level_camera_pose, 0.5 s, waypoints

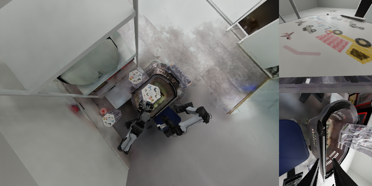R 230 1101 -187, -44 76 47, -48 -64 59, 34. L 63 873 -13, 27 45 85, 95 4 -32, 72. Camera 1449, 0 100 5, 100 0 0
R558775203456576547452436559034 L516718247527545585595504468072

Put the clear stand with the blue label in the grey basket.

L512750249528541587594505467031
